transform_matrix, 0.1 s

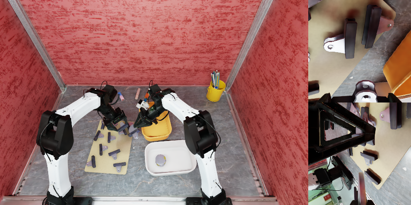R 331 20 146, -29 73 -61, 14 -60 -79, 7. L 359 107 97, -9 -40 -91, 50 -81 31, 58. Camera -128 -62 888, 63 0 -77, 0 -100 0
right matrix: 0.946 0.140 -0.292 0.331 0.315 -0.602 0.734 0.020 -0.073 -0.786 -0.614 0.146; gripper: 0.007
left matrix: 0.862 0.499 -0.086 0.359 0.429 -0.810 -0.401 0.107 -0.270 0.309 -0.912 0.097; gripper: 0.058

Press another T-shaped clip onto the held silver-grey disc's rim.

right matrix: 0.928 0.131 -0.348 0.321 0.361 -0.544 0.757 0.033 -0.090 -0.828 -0.553 0.149; gripper: 0.000
left matrix: 0.918 0.397 -0.021 0.360 0.324 -0.776 -0.541 0.085 -0.231 0.490 -0.841 0.135; gripper: 0.017
